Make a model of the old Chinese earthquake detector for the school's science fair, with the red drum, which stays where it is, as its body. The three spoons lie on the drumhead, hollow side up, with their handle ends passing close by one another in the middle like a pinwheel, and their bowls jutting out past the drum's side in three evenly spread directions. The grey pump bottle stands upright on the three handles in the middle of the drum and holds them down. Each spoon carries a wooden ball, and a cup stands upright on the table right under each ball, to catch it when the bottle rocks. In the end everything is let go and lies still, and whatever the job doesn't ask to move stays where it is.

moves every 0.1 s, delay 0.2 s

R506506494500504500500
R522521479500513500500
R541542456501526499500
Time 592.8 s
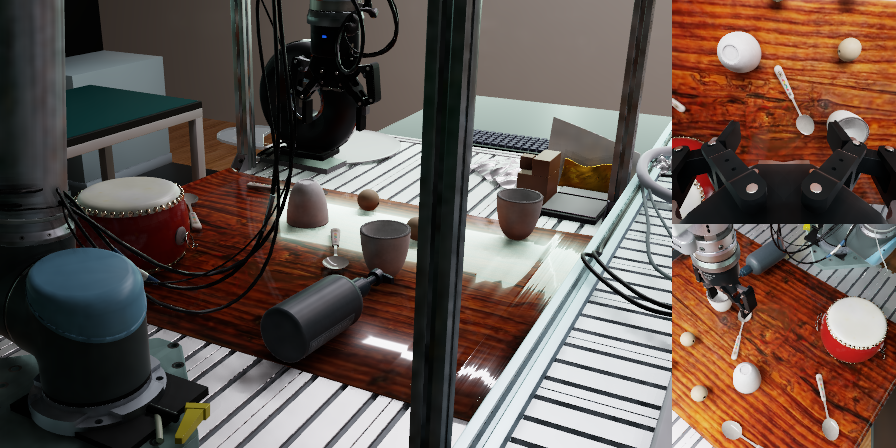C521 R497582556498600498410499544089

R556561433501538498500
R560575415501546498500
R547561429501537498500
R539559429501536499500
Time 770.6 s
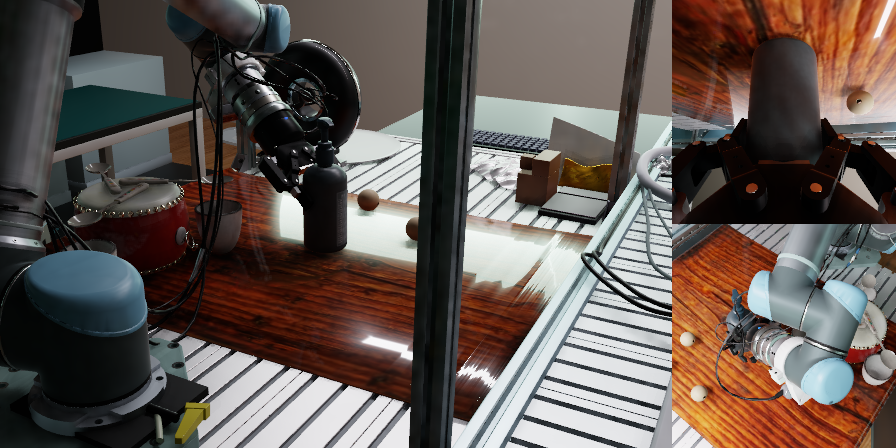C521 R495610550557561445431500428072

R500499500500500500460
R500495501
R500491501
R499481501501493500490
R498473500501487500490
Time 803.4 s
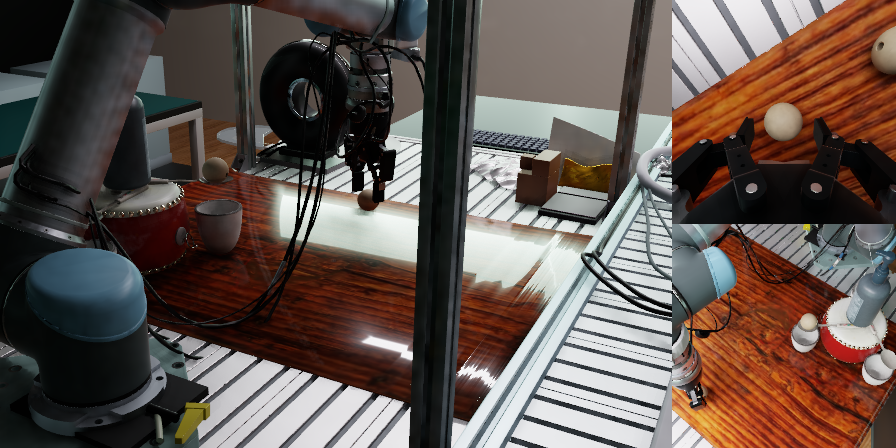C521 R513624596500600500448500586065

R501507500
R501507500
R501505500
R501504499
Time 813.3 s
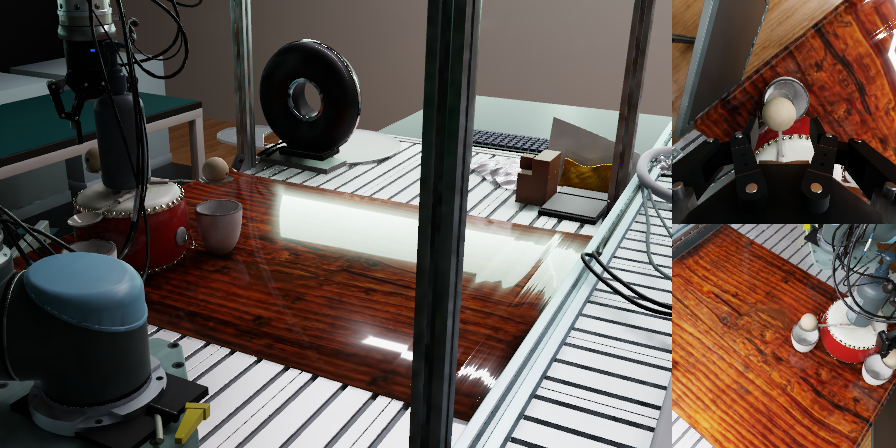C521 R401587565500600499408500460059

R508491501501504500500
R504495501
R502497500
hold
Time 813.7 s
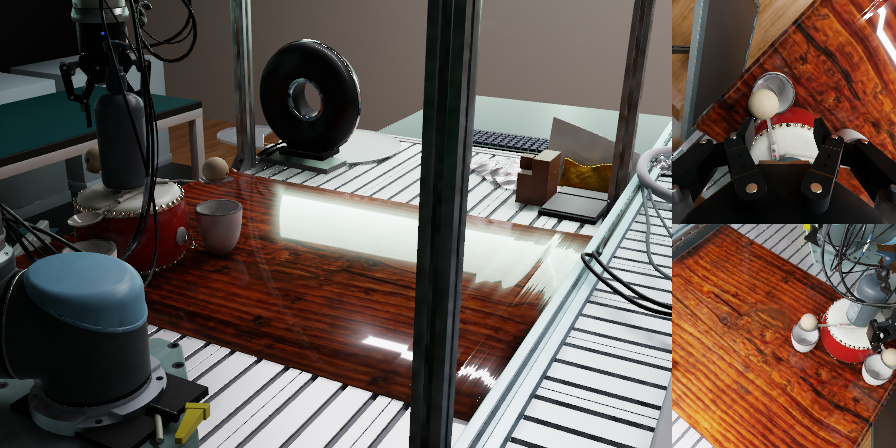C521 R406582565500600499405500468064

hold
hold
hold
hold
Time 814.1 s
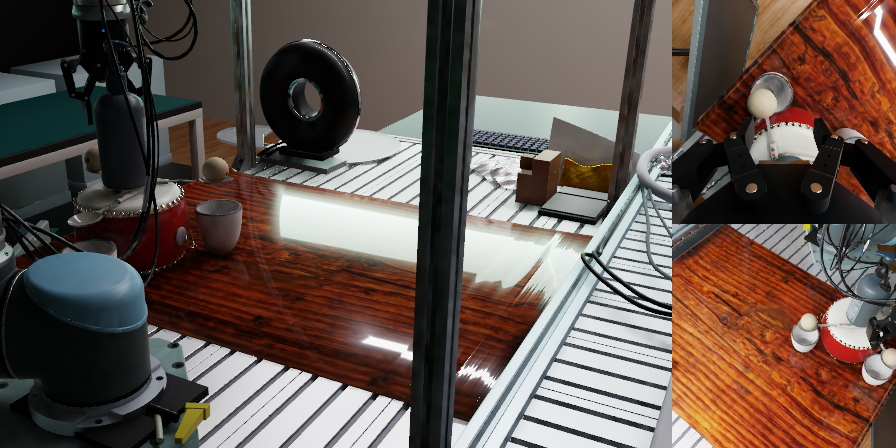C521 R406581565500600500405500469064

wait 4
R508502506499503500500
R530507523499511500500
R567515545499524500500
R613524567500539500500
R602521559500535500500
R640530565500544500500
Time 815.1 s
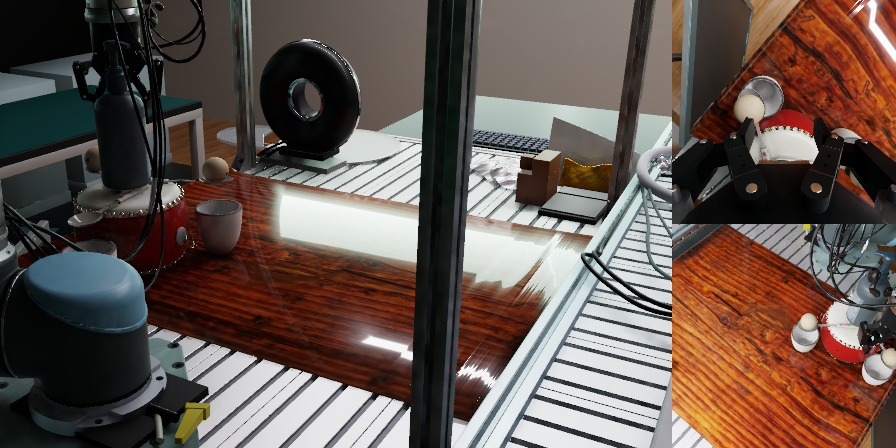C521 R416584571500600499402500480064

R609524547500534500500
R650534548500544500500
R618527534500534500500
R662538531500545500500
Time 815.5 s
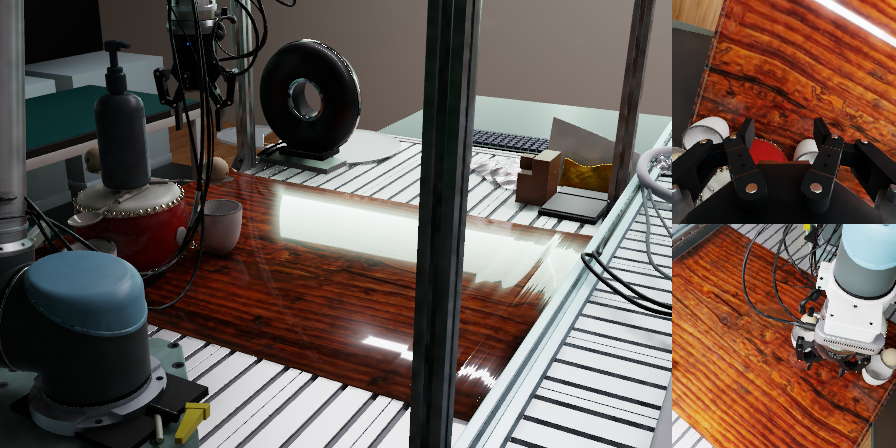C521 R446590585500600499401500513064

R627530520500535500500
R665541511501544500500
R628532505501534500500
R657542493501541500500
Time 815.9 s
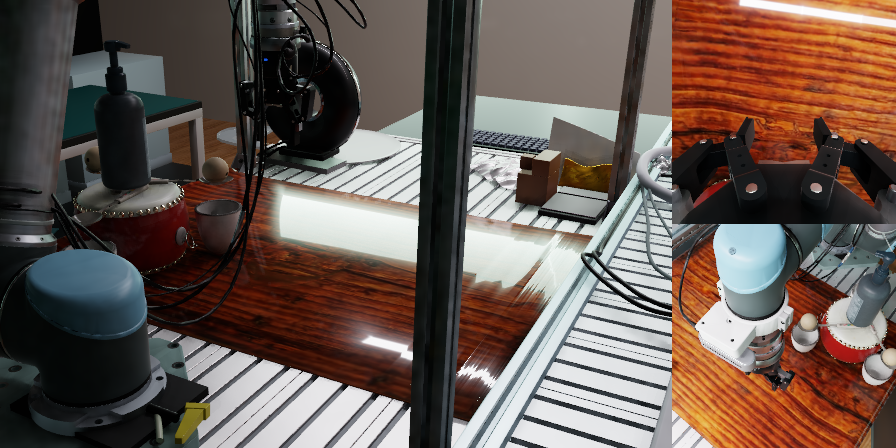C521 R480598591500600499410500544064

R619532491500531500500
R636538480500535500500
R601529483500526500500
R605531476500527500500
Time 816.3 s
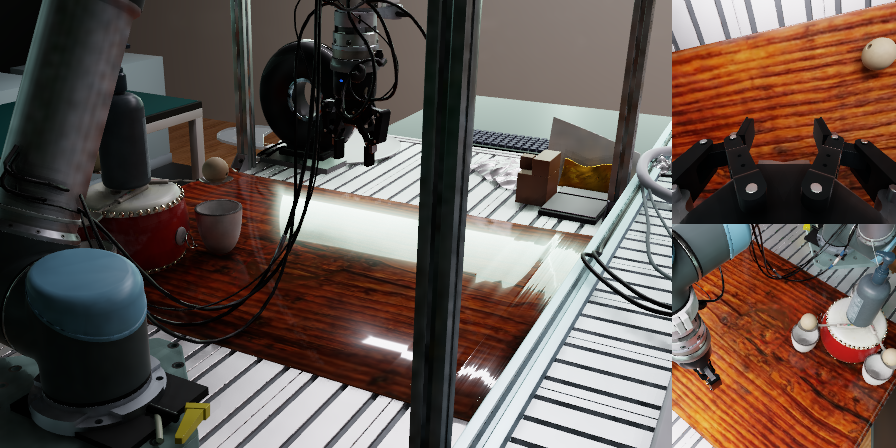C521 R509606590500600500426500567064

R588526477500523500500
R565519482500517500500
R543513488500511500500
R524507493500506500500
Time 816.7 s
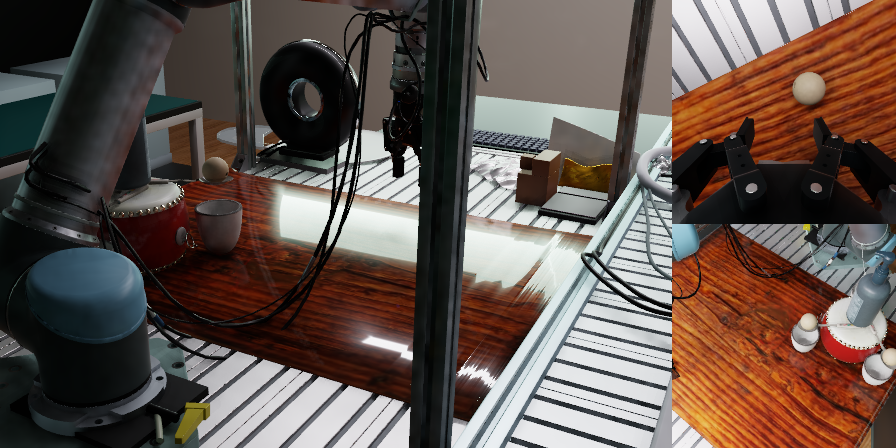C521 R536614583500600500444500583064

R512504497500503500500
R507502499
R504501500
R503500500
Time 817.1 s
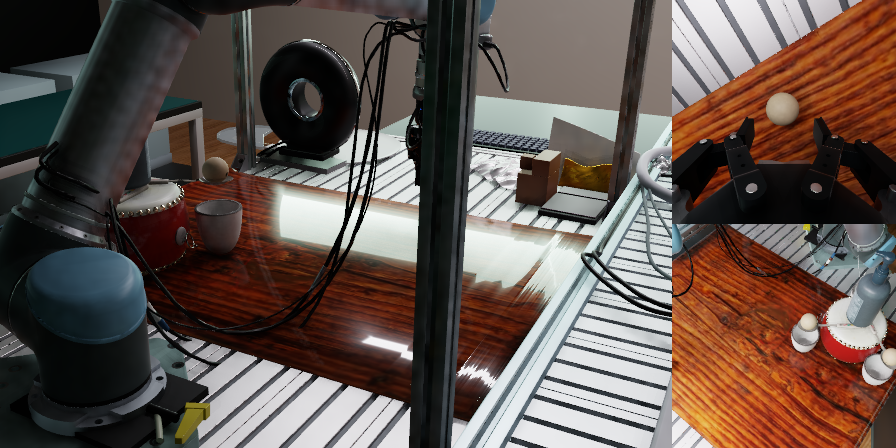C521 R541616582499600500448500585064

hold
hold
hold
hold
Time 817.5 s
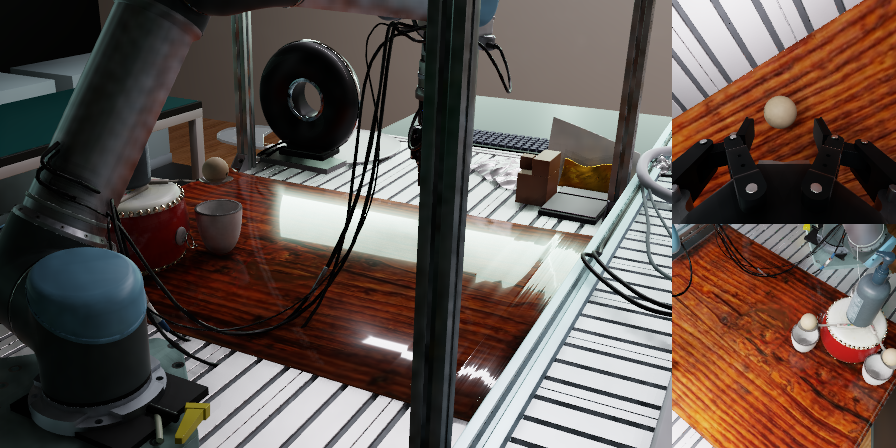C521 R542616582500600500448500586064

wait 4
R499504500
R499507500
R499510500
R499510501
R500511501
R500512501
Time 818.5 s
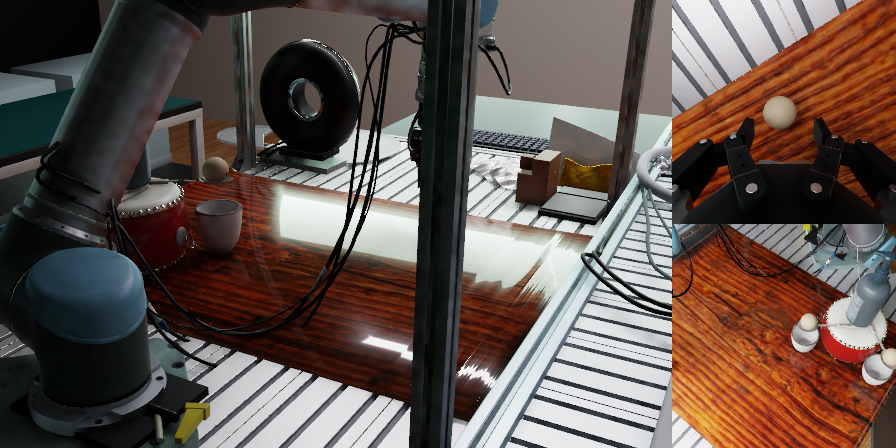C521 R542617582500600500448500586064

R500512501
R500511500
R500510500
R500509500
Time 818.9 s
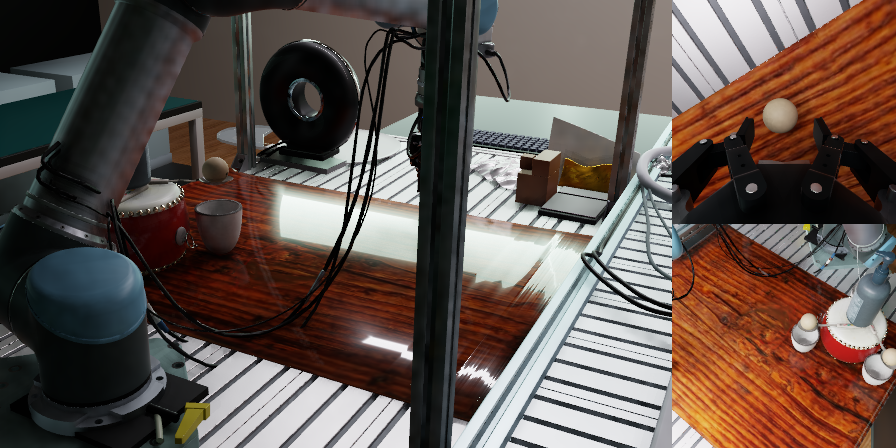C521 R542619582500600500448500585064

R500508500
R500508500
R500507500
R500507501
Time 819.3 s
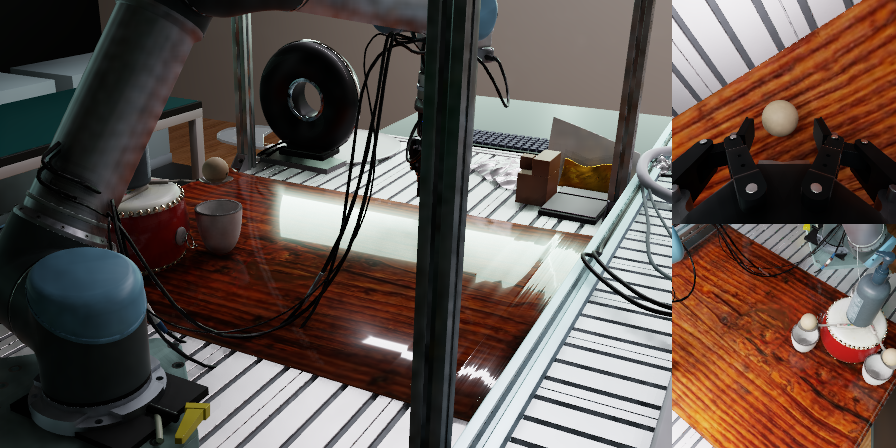C521 R542621582500600500448500585064

R500507501
R500506501
R500506500
R500506500
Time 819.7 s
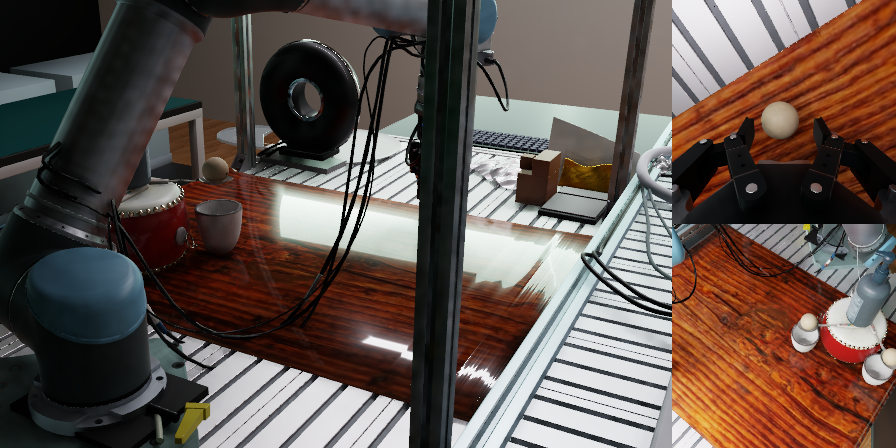C521 R542623582500600500448500585064

R500506500
R500506500
R500505500
R500505500
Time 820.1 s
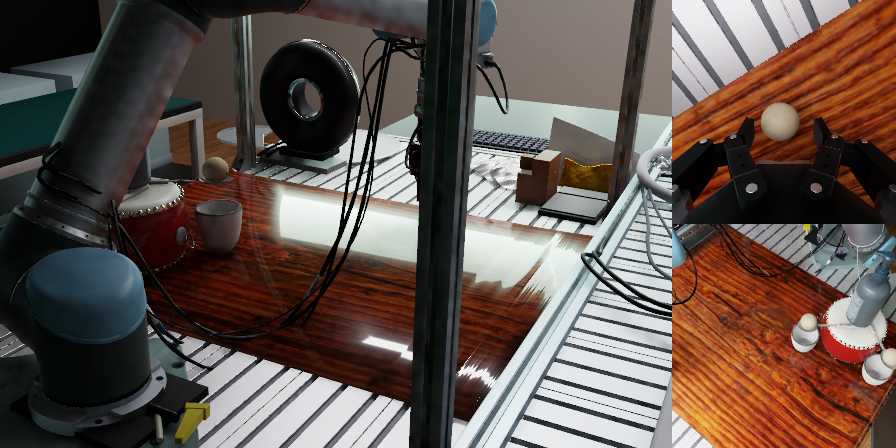C521 R542624582500600500448500585064

R500505500
R500505500
R500505500
R500504500
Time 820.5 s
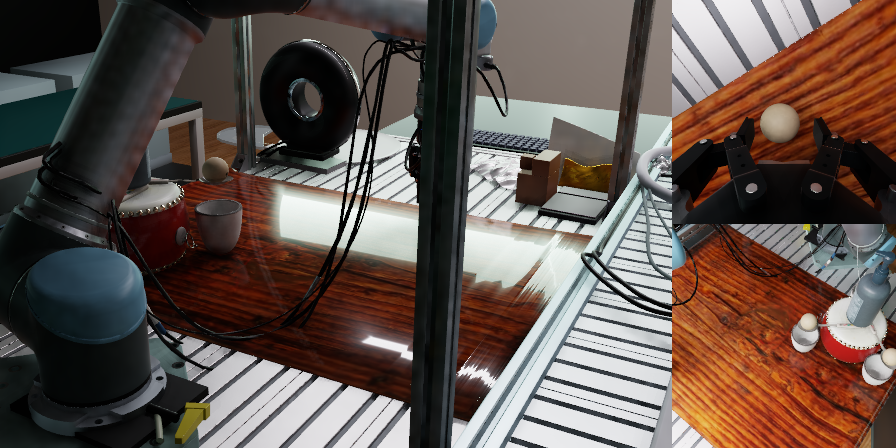C521 R542624582500600500448500585064

R500503500500500500460
R500502500500500500460
R500501501500500500460
hold
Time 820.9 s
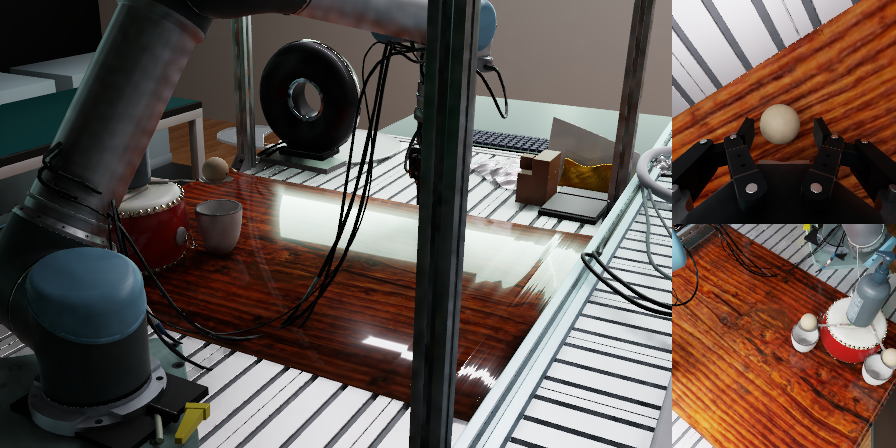C521 R542625582500600500448500585064

R500501501500500500460
R500500501500500500460
R500500501500500500460
R500496500500500500460
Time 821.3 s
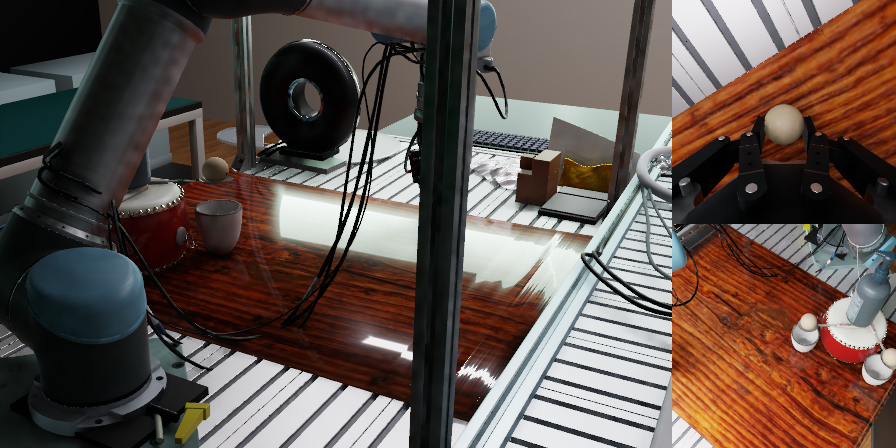C521 R542625582500600500448500585042

R500492500
R500485500500495500490
R500479500500490500490
R500481500500490500490
R501484501501492499490
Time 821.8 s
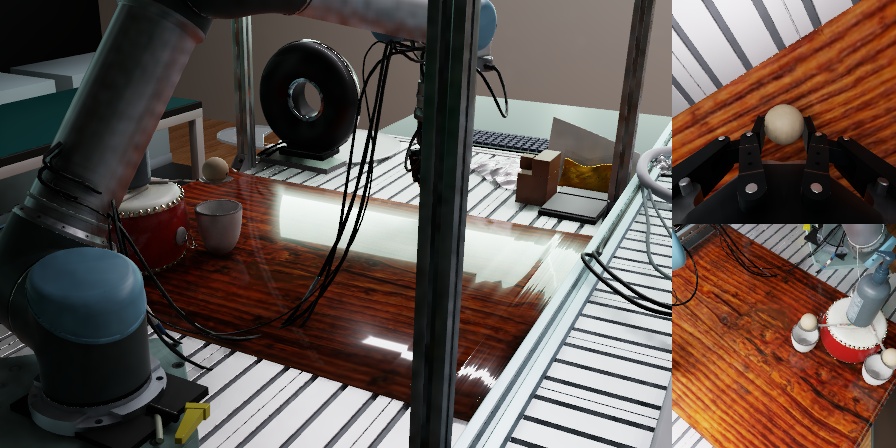C521 R542625582499600499447500585042

R500488501501495499490
R500492501
R500494501
R500495500
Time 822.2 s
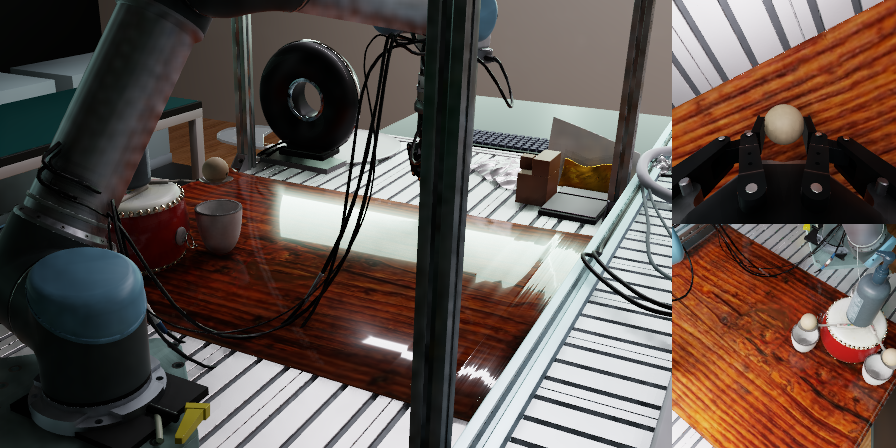C521 R542621582500600499441500581042

R500496500
R500498500
hold
hold
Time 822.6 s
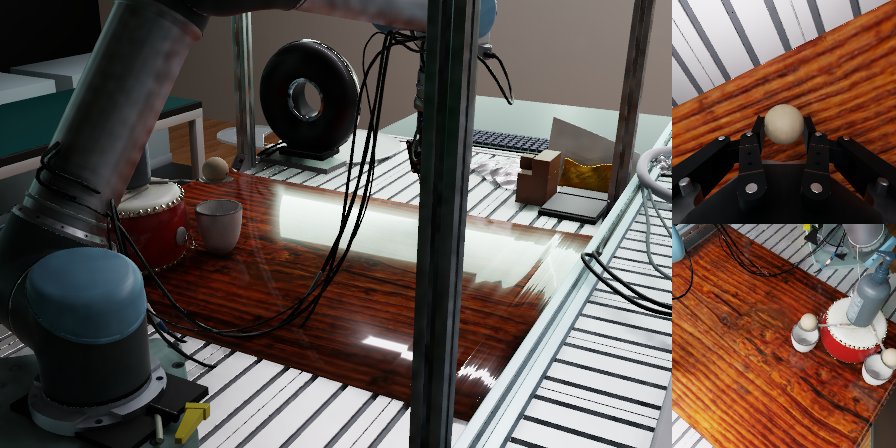C521 R542620582500600500441500580042

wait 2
R496495498
R484480492499499500490
R466457482499498500490
R443431469499496501490
R419409453500494500490
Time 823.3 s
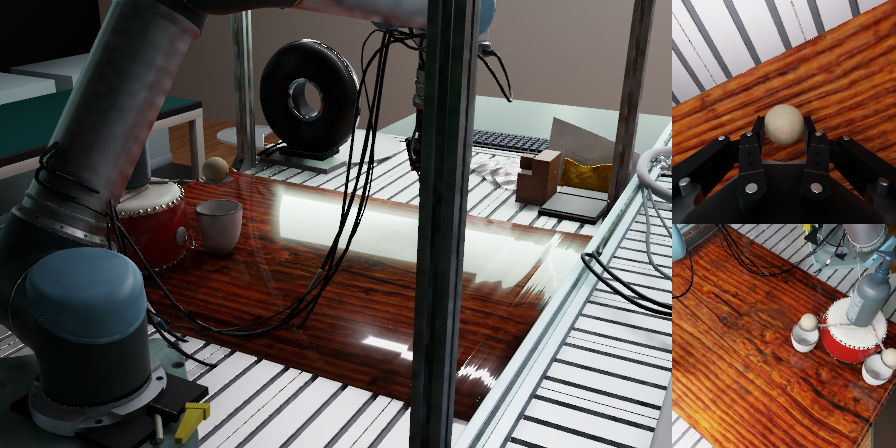C521 R541618581500600500440500580042

R431424459500494500490
R415415446500493500490
R400411431500492500490
R418429441500494500490
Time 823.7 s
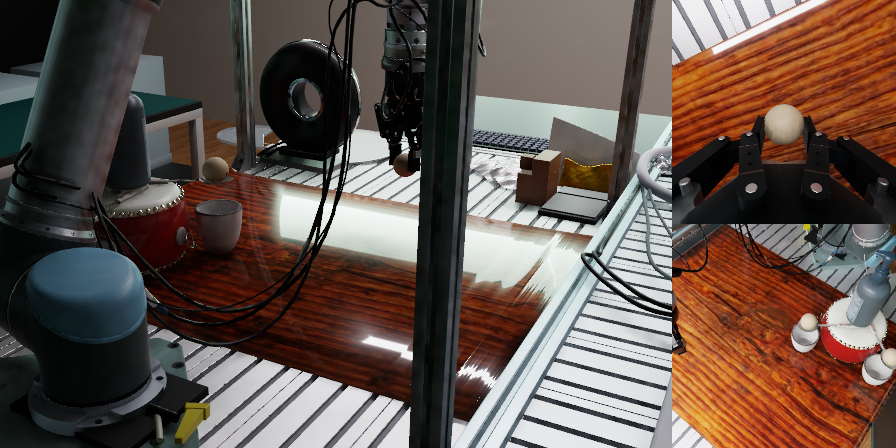C521 R525600573500600500437500578042

R403425425500493500490
R428447443500494501490
R413444426500493501490
R402445412500492501490
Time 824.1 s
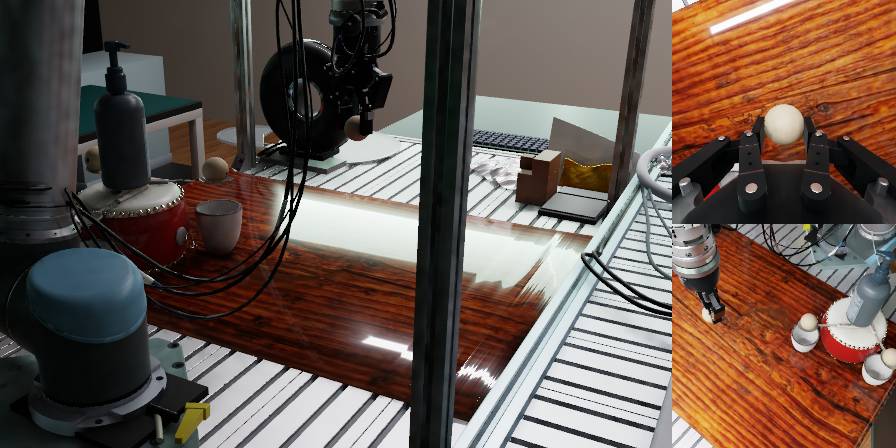C521 R503581559500600500433500574042

R419457426499494500490
R412460415499493500490
R413468412499493500490
R433477429500494500490
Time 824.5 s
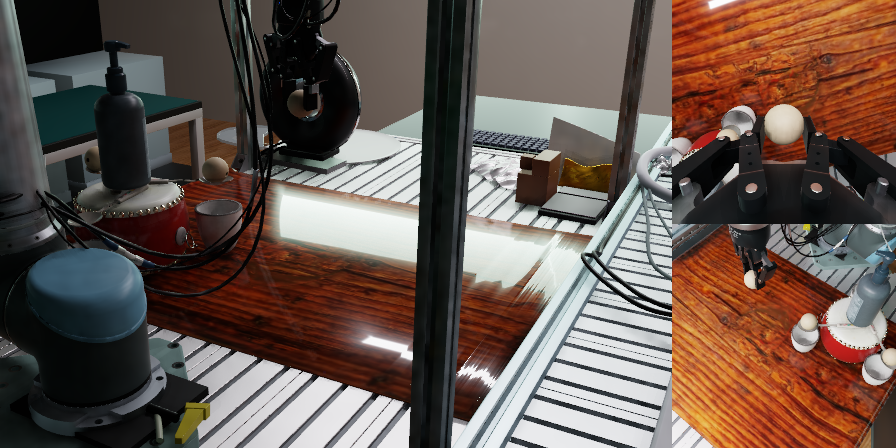C521 R482567541500600500429500570042

R435482429500494500490
R444488437500495500490
R455492448500496500490
R468496463
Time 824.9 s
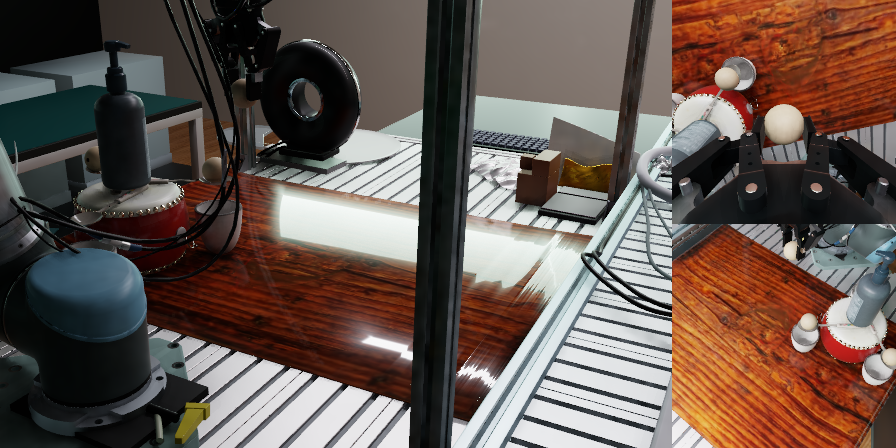C521 R463561524500600500425500567042

R481498477
R490500488
R495500494
R498501497
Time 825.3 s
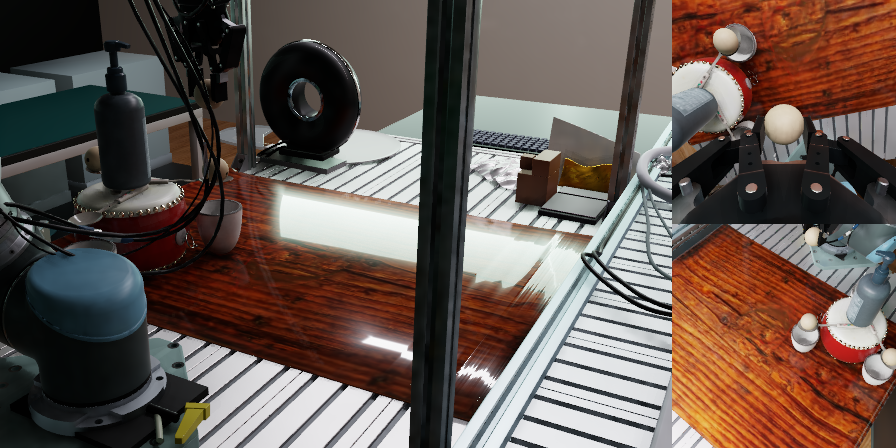C521 R454559513500600500424500565042

R499501499
hold
hold
hold
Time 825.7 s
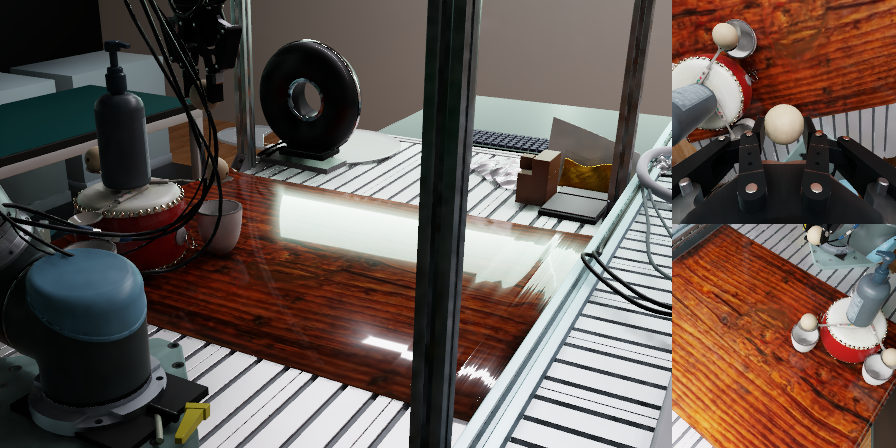C521 R453559513500600500423500564042

hold
R494504501500499500490
R478516501500495500490
R455532501500490500490
R431550497500485500490
R411566490500481500490
R401577480500478500490
R422562481500483500490
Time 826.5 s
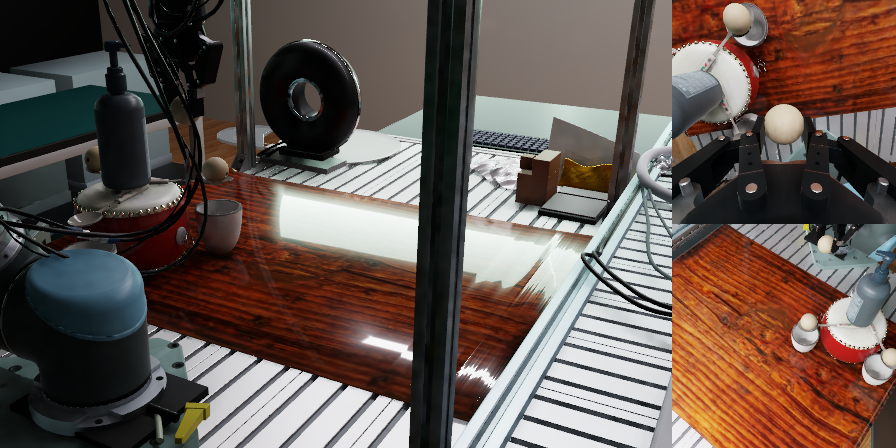C521 R441568513500600500418500557042

R425562474500483500490
R436556471500485500490
R447547474501488500490
R463533480501491500490
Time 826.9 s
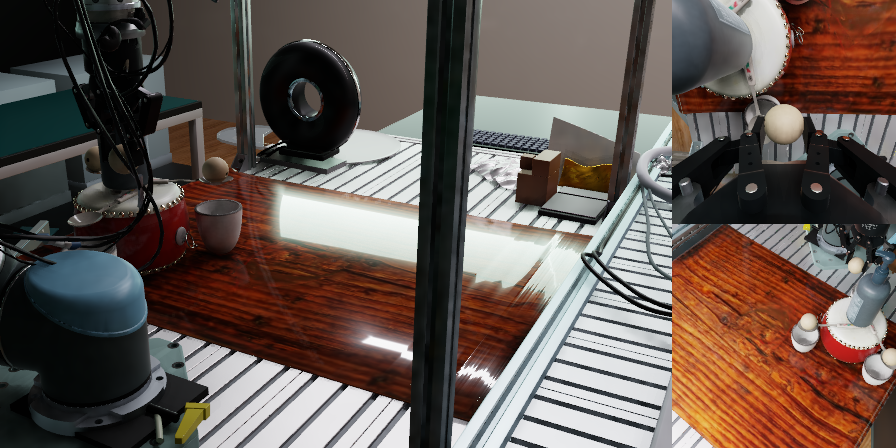C521 R423582509500600499411500545042

R478520487501495500490
R489510493
R495504497
R498502499
